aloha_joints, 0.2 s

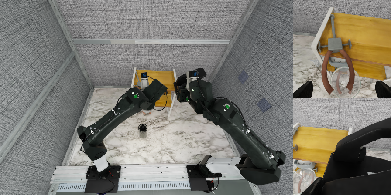R joints 43 72 94 -49 34 17, 307 -145 437, 93 8 -37, 9 -100 -1, 59. L joints -54 99 119 -70 -47 -44, 328 55 388, 85 6 -52, 10 -99 5, 91. Camera -135 58 882, 65 -2 -76, -1 -100 1
[-0.950, 1.736, 2.082, -1.220, -0.816, -0.769, 0.99, 0.742, 1.254, 1.645, -0.854, 0.600, 0.292, 0.64]

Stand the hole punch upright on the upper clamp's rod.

[-0.956, 1.731, 2.089, -1.283, -0.840, -0.774, 1.00, 0.742, 1.254, 1.645, -0.854, 0.600, 0.292, 0.20]
